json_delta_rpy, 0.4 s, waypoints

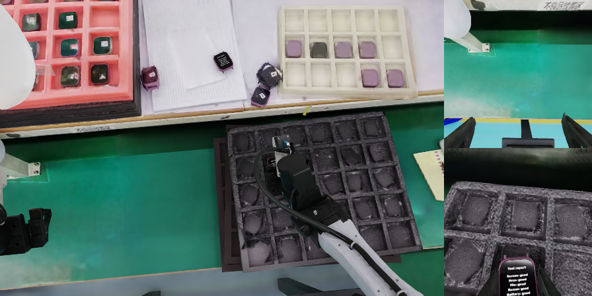R 375 -178 116, 66 11 -74, 16 -99 0, 39. L 269 347 316, 46 1 -89, 1 -100 0, 92. Camera 175 -21 949, 30 -3 -95, -9 -100 0

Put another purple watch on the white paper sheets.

{"right": {"position": {"x": -11.1, "y": 22.8, "z": 134.4}, "rotation": {"roll": 7.1, "pitch": -18.3, "yaw": 0.5}, "grip": 0.31}, "left": {"position": {"x": 0.1, "y": 0.0, "z": 0.1}}}
